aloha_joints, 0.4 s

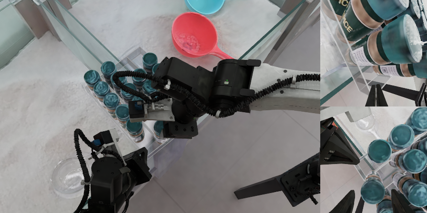R joints 45 99 79 -44 -10 -20, 272 6 130, 17 43 -89, 93 -38 0, 54. L joints -36 79 22 20 15 -44, 250 73 59, 47 -67 -58, -19 -72 67, 2. Camera 101 103 771, 31 -16 -94, -47 -88 0
[-0.624, 1.376, 0.380, 0.352, 0.268, -0.771, 0.02, 0.787, 1.735, 1.381, -0.775, -0.178, -0.354, 0.57]

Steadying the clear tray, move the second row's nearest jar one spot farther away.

[-0.629, 1.450, 0.362, 0.471, 0.245, -0.774, 0.02, 0.788, 1.744, 1.331, -0.715, -0.175, -0.348, 0.56]
